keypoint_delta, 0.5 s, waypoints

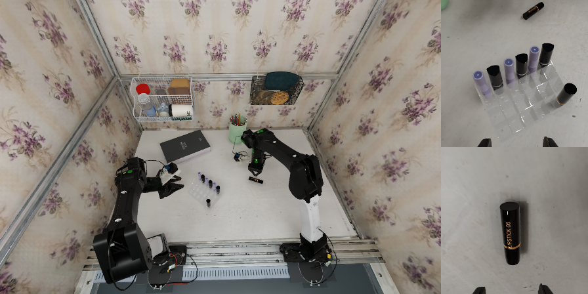R 189 785 490, 11 99 -5, 38 1 92, 40. L -173 695 373, 75 55 35, 43 0 -90, 35. Camera 879, 1 77 64, 100 -1 0

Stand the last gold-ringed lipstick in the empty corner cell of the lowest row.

R465588511546490481544490491 L500500500502500496498500504
